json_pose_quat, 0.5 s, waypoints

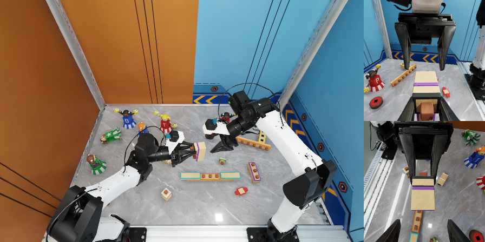R 277 -52 270, -12 70 -71, 98 17 1, 63. L 263 20 255, 17 -98 -4, -98 -18 2, 31. Camera -122 63 883, 64 0 -77, 0 -100 0
{"right": {"position": [0.277, -0.052, 0.270], "rotation": [0.291, -0.593, -0.709, -0.248], "gripper": 0.063}, "left": {"position": [0.263, 0.020, 0.255], "rotation": [0.452, 0.556, -0.456, 0.527], "gripper": 0.031}}

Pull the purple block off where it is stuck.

{"right": {"position": [0.279, -0.038, 0.242], "rotation": [0.306, -0.595, -0.700, -0.250], "gripper": 0.064}, "left": {"position": [0.263, 0.020, 0.265], "rotation": [0.451, 0.543, -0.463, 0.536], "gripper": 0.000}}
